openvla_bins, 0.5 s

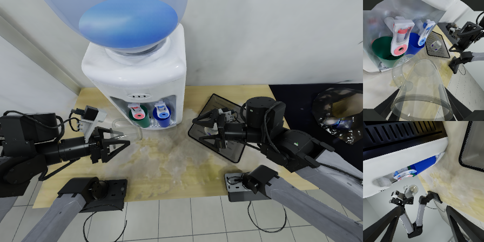R 65 33 396, -87 -1 49, 32 74 58, 91. L -201 60 380, 74 -12 66, 66 33 -68, 66. Camera 563, 3 -42 -91

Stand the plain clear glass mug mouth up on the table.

139 120 144 99 174 137 255 86 118 142 105 79 115 125
